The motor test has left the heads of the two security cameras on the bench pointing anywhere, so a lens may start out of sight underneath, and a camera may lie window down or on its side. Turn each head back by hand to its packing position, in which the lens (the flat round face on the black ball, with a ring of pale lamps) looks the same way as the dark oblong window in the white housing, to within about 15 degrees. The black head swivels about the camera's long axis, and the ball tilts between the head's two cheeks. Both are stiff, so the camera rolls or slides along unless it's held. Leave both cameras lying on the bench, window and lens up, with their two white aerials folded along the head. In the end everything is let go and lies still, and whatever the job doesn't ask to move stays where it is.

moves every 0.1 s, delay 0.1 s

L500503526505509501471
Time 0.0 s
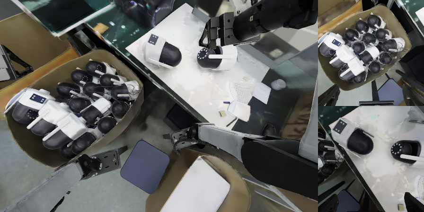C574 R553564316487588546596500527093 L422568282491590542596496527093

L500505551510518502471
L503508574516527503485
L506509585519532503500
L511506586523534505500
L515503586525535506500
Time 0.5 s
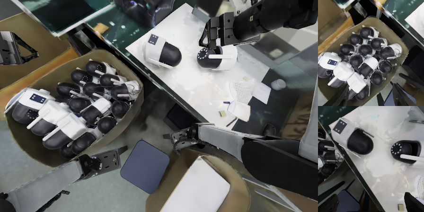C574 R553564316487588546596500527093 L422572298499586551600496509065

L519502582527536507500
L522502579528536508500
L525504573528536508500
L527504569529535509500
L530504562530535510500
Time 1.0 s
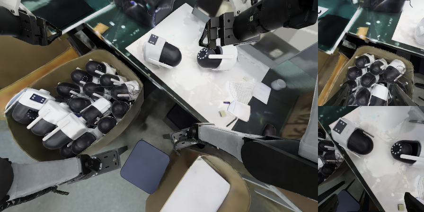C574 R553564316487588546596500527093 L427578329520569569593508465065

L532504557530534510500
L535505551531534511500
L537506547532534511500
L538508540532533511500
L539509535532533511500
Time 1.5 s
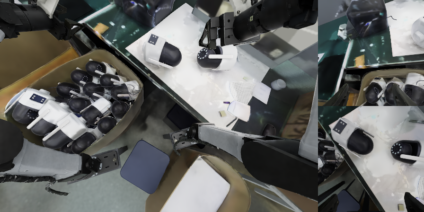C574 R553564316487588546596500527093 L437585349541550576572534439065

L540511528533532511500
L542512523533531511500
L543514516534531511500
L543515512535530511500
L542518505535530510500
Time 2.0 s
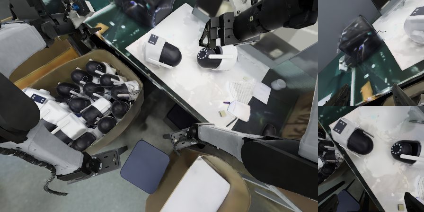C574 R553564316487588546596500527093 L450594359562531572542564436065

L541520500535529510500
L540522494535528510500
L540524489535528510500
L540527483536528509500
L540530479536527508500
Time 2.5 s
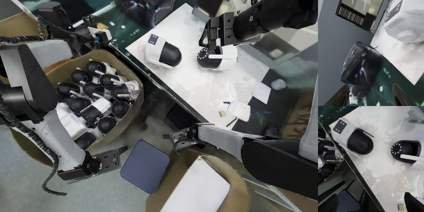C574 R553564316487588546596500527093 L464604361581514557515589457065

L543537477535526508500
L545541477533525507500
L545541483526519505500
L543538491518513503500
L528521497512507502500
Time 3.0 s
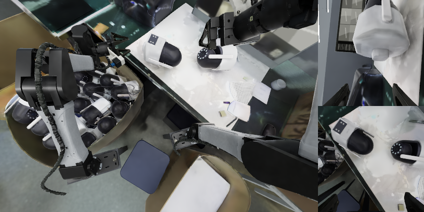C574 R553564316487588546596500527093 L480621356593505537500599488065

L514505500509504501500
L503496501506502500500
L499497502504501500500
hold
L499503500
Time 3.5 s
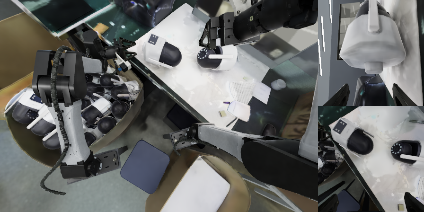C574 R553564316487588546596500527093 L486623355595503532498600498065

L499504500
L499505499
L499504499
L499502499
hold
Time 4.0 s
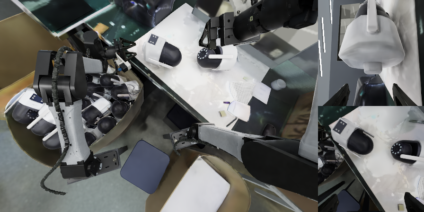C574 R553564316487588546596500527093 L486624355595503532498600498065

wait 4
L510501506
L518501511
L523502515
L524503513
L523504510496499499500
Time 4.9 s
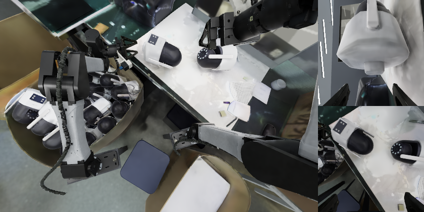C574 R553564316487588546596500527093 L489624358595502530498600501065

L518504508496498499500
L514504508496498499500
L511503507497498499500
L511502506497498500500
L512502505497498500500
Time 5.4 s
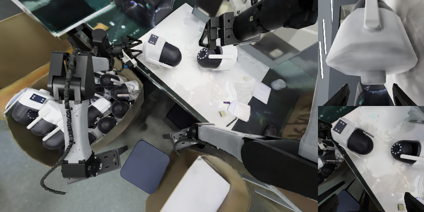C574 R553564316487588546596500527093 L493624360595501530499600500065

L514501506498498500500
L515501506
L513502506
L509503504497498500500
L506504503497498500500
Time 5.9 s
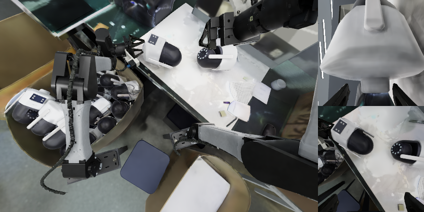C574 R553564316487588546596500527093 L497624361595501530499600500065

L505503503497498500500
L505503503497498500500
L505503503497499500500
L505502502
L504501501
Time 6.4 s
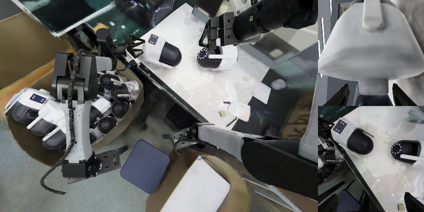C574 R553564316487588546596500527093 L497624361595502531498600498065

L502501500
hold
hold
hold
R497504508496509506500 L499500500501500500460
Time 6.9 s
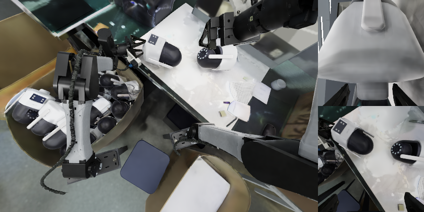C574 R553564316487588546596500527093 L498625362595502531498600497065

R494507517492517513500 L499500500501500500460
R491510525489525518500 L499500500501500500479
R488509527488529520500 L499500500500500500485
R487508524488531521500 L499500500501500500485
R486507522488533521500 L499500500501500500485
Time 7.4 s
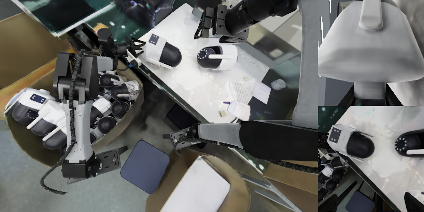C574 R552569324485591538599515503093 L498625362595502531499600497040

R486509521486533521500 L499485501503500498490
R485511521485533521500 L499470502505500496490
R485513520484533520500 L493461503506498496490
R485515518483534519500 L486451505507497496490
R485516517482534518500 L473453506508494495490
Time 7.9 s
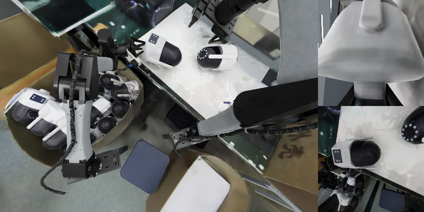C574 R548575335479593530586532461093 L498625362595502532500600495040

R484517517482534517500 L461456508508491495490
R484518516481534516500 L451458509509489494490
R484519515480534515500 L449458509510488494490
R484520514480534514500 L463462507511491495490
R484521513479534513500 L477471504510494496490
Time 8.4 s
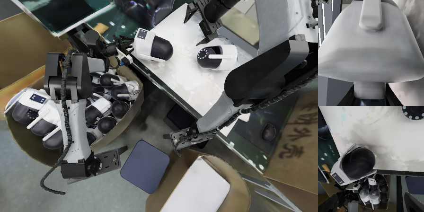C574 R544584345473594521556533424093 L483624364591498542505600493040

R484523512479534512500 L490481501508497498490
R484523512478535512500 L500491499505499499490
R484526510477535511500 L502500497502500499490
R484527510477535510500 L504505496500501498490
R484534507477531508500 L506510494497502497490
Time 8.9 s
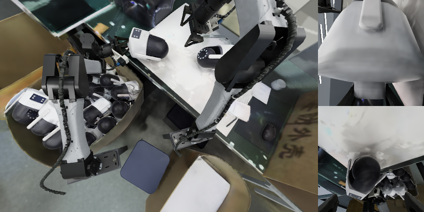C574 R540594353468594512515518403093 L479625365589496545507600494040

R484540506477527507500 L508519492493503497490
R485543504480520506500 L508518493491503497490
R487543503483515505500 L508518493491503498490
R488542500486509504500 L508518494491503498490
R489544496488505503500 L508518494491503498490
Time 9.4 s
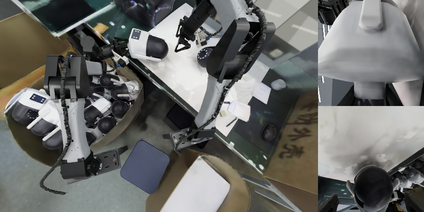C574 R537610357463593501487495401093 L478626364589494545509600496040

R490532494490502502500 L508518494491503498490
R492520494493501501500 L508518494491503499490
R493507495496501501500 L508517494491503499490
R495503494496501501500 L508516494492503499490
R495503492495500501500 L508516494492503499490
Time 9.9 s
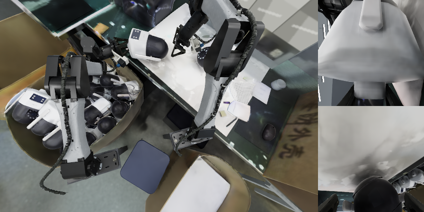C574 R535619357462593497484490402093 L478626364589494546509599496040

R495501492495500501500 L508516494493503500490
R496501492495500501500 L508516494493503500490
R497501493496500501500 L508516494493503500490
R499502495497500500500 L508516494493504500490
R500501497 L508516494493504500490
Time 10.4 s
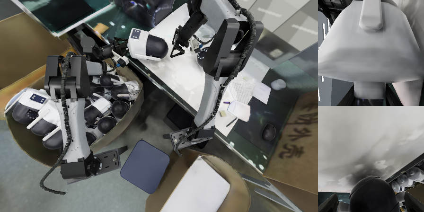C574 R534620356461592494484487402093 L478626365589493546510599495040

R500501499 L508516494493503500490
L508516494493504500490
L508516494493503500490
L508516494493503500490
L508516494493504500490
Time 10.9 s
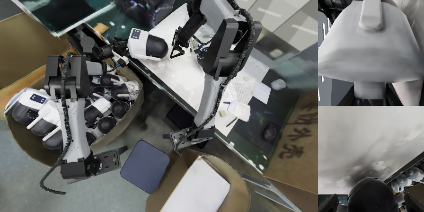C574 R534620355461592493484485402093 L478626365589493546510599495040

L508516494493504500490
L508516494493503500490
L508516494493503500490
L508516493494503502490
L508517493494503505490
R499499500501501502500 L509517493494502508490
R498499500501502503500 L509518493494502509490
R492501501502502506500 L508518493494502507490
R488501502502502508500 L506519493494502505490
R488499503503502508500 L505519493493501503490
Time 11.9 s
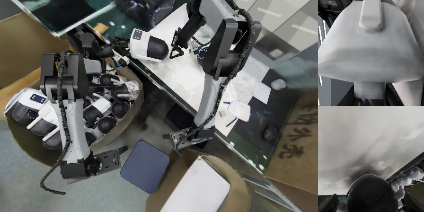C574 R533622355460591492483484403093 L479626364589499545503600496040

R487496504505502507500 L505519493493501502490
R487496504504501507500 L505519493493501502490
R487493504505501507500 L505519493493501502490
R488490505506501507500 L505519493493501502490
R488492504505501507500 L505519493493501502490
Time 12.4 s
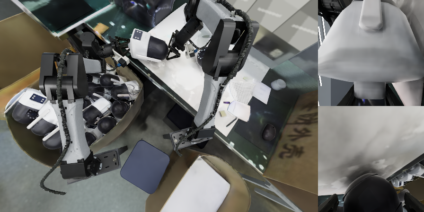C574 R530624355454589492483483403093 L479626364589499545503600496040

R491490503505501506500 L504519493493501502490
R493487504505501504500 L504519493493501502490
R495487503505501503500 L505519493493501502490
R497486502504500503500 L505519493493501502490
R497486502504500503500 L505519493493501502490
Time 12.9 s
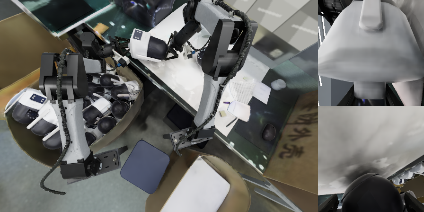C574 R527626356451587494482483403093 L479626364589499545503600496040

R498486501504500502500 L505519493493501502490
R498488501504500502500 L504519493493501502490
R499492501503500501500 L504519493493501502490
R499498501 L505519493493501502490
R500503500 L505519493493501502490
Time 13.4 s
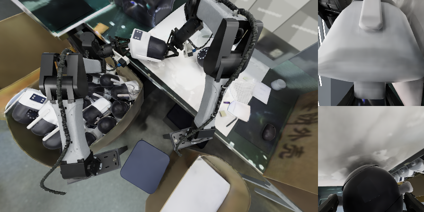C574 R527621356449586497482487402093 L479626364589499545503600496040

R500504499 L505519493493501502490
R500504499 L505519493493501502490
R500503500 L505519493493501502490
R500502500 L504519493493501502490
R500502500 L505519493493501502490
R500502500 L505519493493501502490
R500502500 L505519493493501502490
R500502500 L504519493493501502490
L505519493493501502490
L504519493493501502490
L504519493493501502490
L505519493493501502490
L505519493493501502490
L505519493493501502490
L504519493493501502490
L505519493493501502490
R493499501500499502491 L504519493493501502490
R485497501500498504491 L505519493493501502490
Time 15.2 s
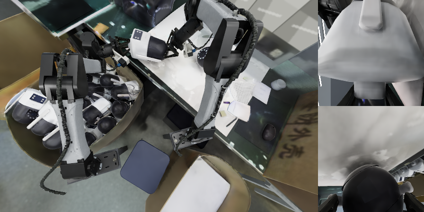C574 R526622356449586497483487402091 L479626364589499545503600496040

R485496501500498504495 L504519493493501502490
R489496501500499503500 L504519493493501502490
R489496501501499504500 L505519493493501502490
R489496500508499503500 L505519493493501502490
R489496500515499501500 L505519493493501502490
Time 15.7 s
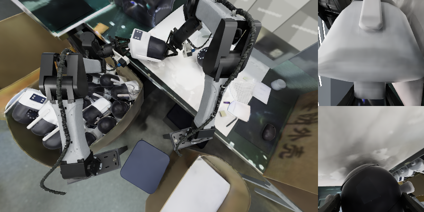C574 R526622356449586497483486402085 L479626364589499545503600496040

R489496499522499500500 L504519493493501502490
R489496500525498498500 L504519493493501502490
R489495500525498498500 L505519493493501502490
R489495500525498497500 L505519493493501502490
R489495500525498498500 L504519493493501502490
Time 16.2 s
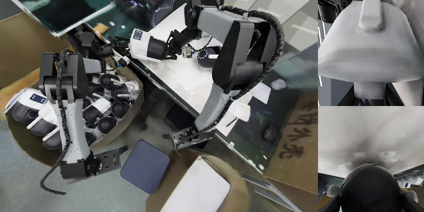C574 R525622355451585519482512402085 L479626364589499545502600497040

R489495500526497497500 L504519493493501502490
R489495500526497498500 L504519493493501502490
R489495500526497497500 L504519493493501502490
R489495500526497498500 L504519493493501502490
R489494500527497497500 L504519493493501502490
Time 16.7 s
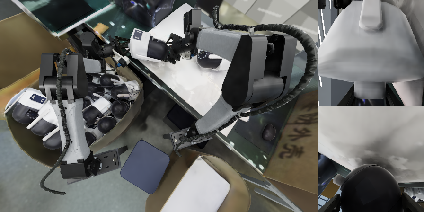C574 R525622354456578545483542411085 L479626364589499545502600497040

R489494500527496497500 L504519493493501502490
R489494499528496497500 L504519493493501502490
R489494499527496497500 L504519493493501502490
R490494499528495496500 L504519493493501502490
R493495499524496496500 L504519493493501501490
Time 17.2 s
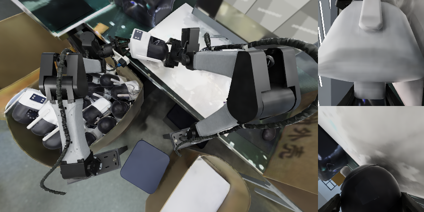C574 R525623354460563567485567427085 L479626364589500545502600497040

R495496500520498496500 L504519493493501501490
R498497500517499495500 L504519493493501502490
R501498501516500495500 L504519493493501502490
R501497501513499495500 L504519493493501502490
R500497501509499496500 L504519493493501501490
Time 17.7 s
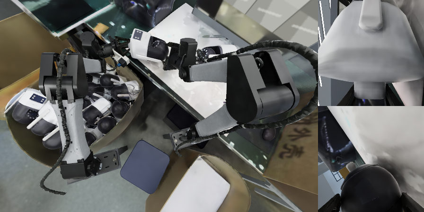C574 R525623353462551577487580441085 L479626364589500545502600497040

R499497501506499497500 L504519493493501501490
R499497500505499497500 L504519493493501502490
R499497500505499497500 L504519493493501502490
R499497500505498497500 L504519493493501502490
R499497500504498498500 L504519493493501501490
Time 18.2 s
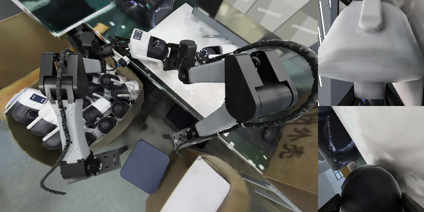C574 R525624353463548580489583445085 L479626364589500545502600496040

R500497500503499499500 L504519493493501501490
R499497500 L504519493493501502490
R499498501 L504519493493501502490
R499498501 L504519493493501502490
R499498501 L504519493493501502490
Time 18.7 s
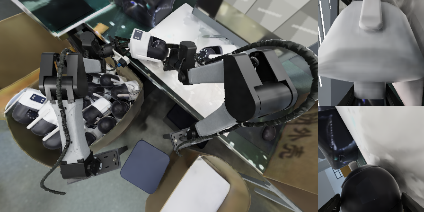C574 R525623353463546581491584447085 L479626364589500545502600496040

R499498501 L505519493493501502490
R500498501 L504519493493501502490
L504519493493501502490
L504519493493501502490
L504519493493501502490
L504519493493501502490
L504519493493501502490
R502498500500502499509 L504519493493501502490
R505497500500504498509 L504519493493501502490
R517493495494507493505 L504519493493501502490
R529489491488510488500 L504519493493501502490
R532478488484507479500 L504519493493501501490
R530470488483501472500 L504519493493501501490
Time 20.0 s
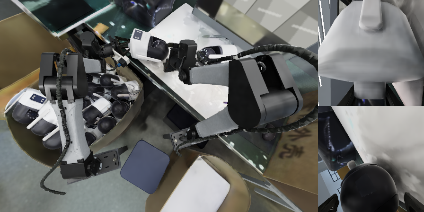C574 R526623351466551579493582443092 L479626365589500545502600496040

R526472484482493466500 L504519493493501502490
R522481476481488463500 L504519493494501502490
R514487472480484461500 L504519493493501502490
R508486472481482461500 L504519493493501501490
R496480478482480461500 L504519493493501501490
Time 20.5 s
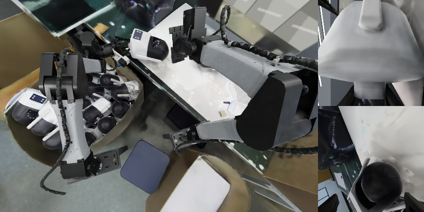C574 R529605351479570568528571435092 L479626365589500545502600496040

R490481483483480460500 L505519493493501502490
R487489486482481459500 L504519493494501502490
R487493486483482458500 L504519493493501502490
R490496489484482458500 L504519493493501501490
R494497492485483458500 L504519493493501501490
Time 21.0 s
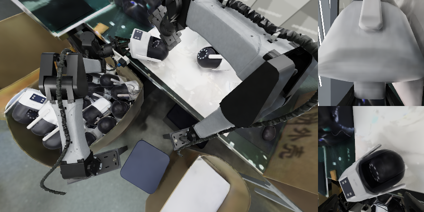C574 R515594351491583554570544444092 L479626365589500545502600496040

R497503495486483458500 L504519493493501502490
R499508497486482457500 L504519493494501502490
R501514496486481457500 L504519493493501502490
R502516496487481457500 L504519493493501501490
R512511492490487466500 L504519493493501501490
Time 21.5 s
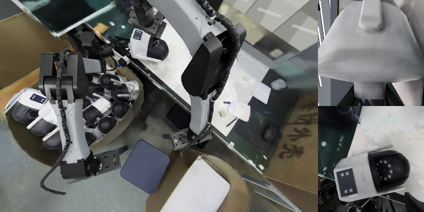C574 R502596355513588545593505463092 L479626365589500545502600496040

R520503490493493475500 L504519493493501502490
R526495490495498483500 L504519493494501502490
R523490494498500488500 L504519493493501502490
R519492497500501491500 L505519493493501501490
R518496497499502491500 L504519493493501501490
